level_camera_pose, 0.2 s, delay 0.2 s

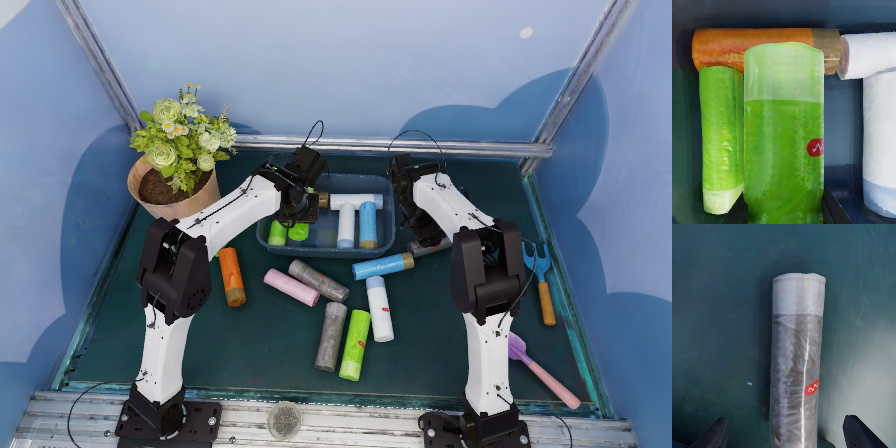R 220 787 518, 37 92 15, 34 1 -94, 72. L -92 759 548, 2 92 40, 100 1 -6, 39. Camera 870, -1 82 57, 100 1 0
R555697379537592515534501406072 L477690387502592540600501494039

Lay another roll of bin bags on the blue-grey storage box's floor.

R555695378540590515532501405072 L478688388503591542600500493028
